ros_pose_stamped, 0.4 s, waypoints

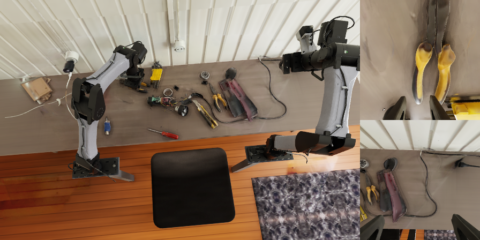R 278 -440 302, 48 1 -88, 2 -100 0, 92. L 374 191 51, -3 2 -100, 93 -36 -3, 33. Camera -148 14 1011, 32 -2 -95, -8 -100 -1
right_pose: {position: {x: 0.2785, y: -0.4400, z: 0.3021}, orientation: {x: -0.969, y: -0.012, z: -0.247, w: 0.001}}
right_gripper: {position: 0.0920}
left_pose: {position: {x: 0.3736, y: 0.1910, z: 0.0509}, orientation: {x: -0.824, y: -0.567, z: 0.007, w: 0.014}}
left_gripper: {position: 0.0328}

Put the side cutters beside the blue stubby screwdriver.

right_pose: {position: {x: 0.2784, y: -0.4400, z: 0.3021}, orientation: {x: -0.969, y: -0.012, z: -0.247, w: 0.001}}
left_pose: {position: {x: 0.3699, y: 0.1904, z: 0.0141}, orientation: {x: -0.829, y: -0.558, z: 0.003, w: 0.007}}
left_gripper: {position: 0.0323}
